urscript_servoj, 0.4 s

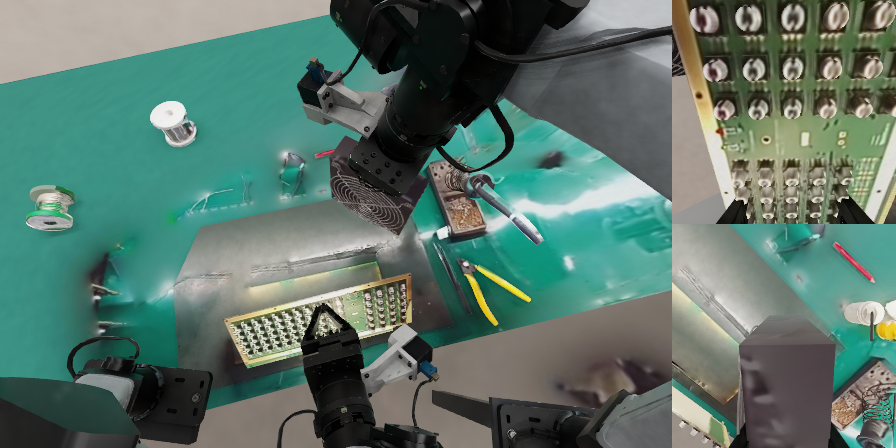R joints 45 109 111 -77 -3 -18, 287 -13 216, 15 22 -96, 88 -46 3, 38. L joints -94 117 75 -82 -51 -39, 111 39 99, 80 30 -52, -50 -15 -85, 55. Camera 60 1 563, 40 8 -91, 10 -99 -4
servoj([0.7865, 1.8974, 1.9329, -1.3375, -0.0438, -0.3058]) # right
rq_move(152) # right
servoj([-1.6420, 2.0460, 1.3086, -1.4281, -0.8826, -0.6852]) # left
rq_move(106) # left

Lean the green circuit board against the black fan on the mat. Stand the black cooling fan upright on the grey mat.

servoj([0.8666, 2.0175, 2.0379, -1.2803, -0.1269, -0.6291]) # right
rq_move(255) # right
servoj([-1.6366, 2.0309, 1.3139, -1.4475, -0.9043, -0.6856]) # left
rq_move(217) # left
